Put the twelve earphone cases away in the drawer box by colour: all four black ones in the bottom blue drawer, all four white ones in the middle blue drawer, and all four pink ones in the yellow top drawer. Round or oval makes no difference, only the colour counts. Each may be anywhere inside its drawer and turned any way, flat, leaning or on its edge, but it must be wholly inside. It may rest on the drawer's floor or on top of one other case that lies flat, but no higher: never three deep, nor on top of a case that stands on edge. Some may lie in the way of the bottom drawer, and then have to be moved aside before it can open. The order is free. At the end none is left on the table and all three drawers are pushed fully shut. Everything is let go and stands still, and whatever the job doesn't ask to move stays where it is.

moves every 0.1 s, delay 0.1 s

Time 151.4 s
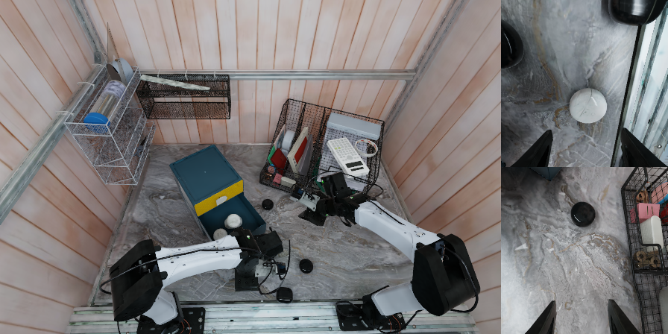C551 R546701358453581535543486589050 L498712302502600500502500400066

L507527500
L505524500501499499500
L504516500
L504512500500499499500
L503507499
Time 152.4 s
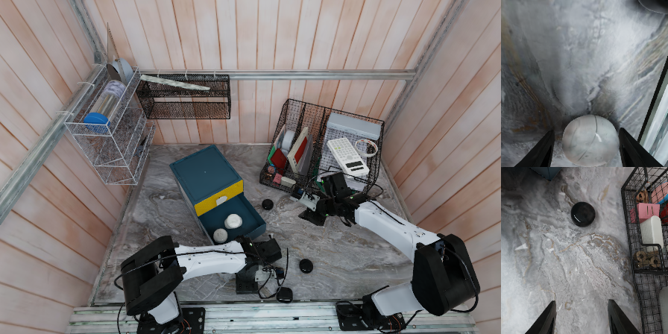C551 R546701358453581535543486589050 L498723302500600500503500400058

L500500498499500500492
L499500497499500501492
L497490496499499502492
L495481496498498502492
L492466495498495503492
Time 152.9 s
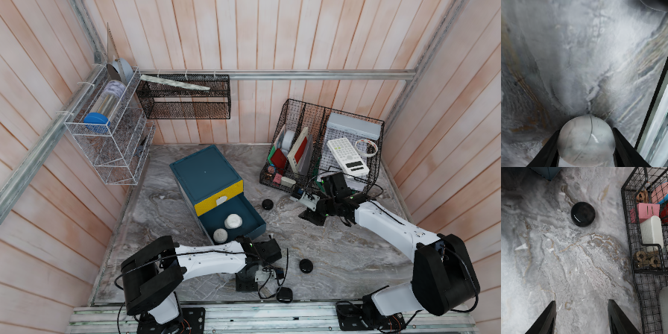C551 R546701358453581535543486589050 L496722301497600498503498400048

L493452495499492502495
L493438496501485501495
L489431496502479501506
L487427497502476500500
L485424498502476500500
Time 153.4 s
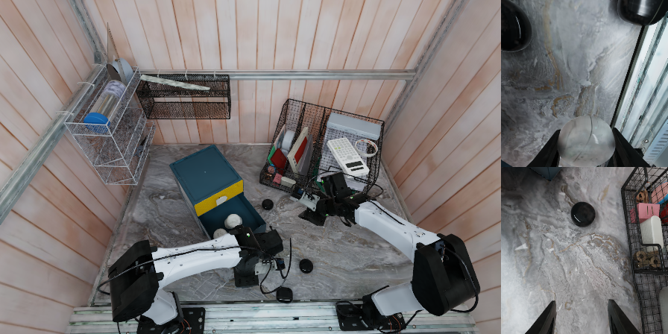C551 R546701358453581535543486589050 L496699302500600500521500402048

L482429510503478498500
L479435522504479496500
L473454531504482497500
L472469534504486497500
L474480534504489497500
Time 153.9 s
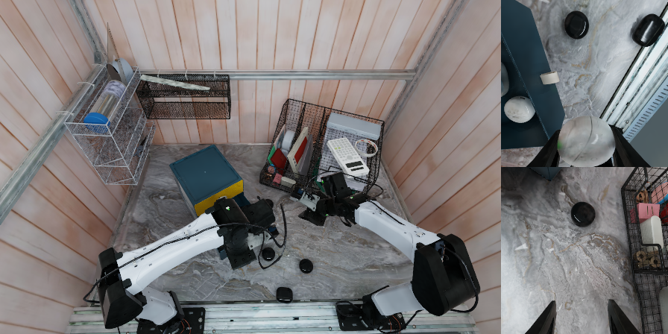C551 R546701358453581535543486589050 L491681312505600505544502410048

L483485524504495497500
L487489526504497496500
L489493527504498495500
L489495531503497495500
L494495525503498495500
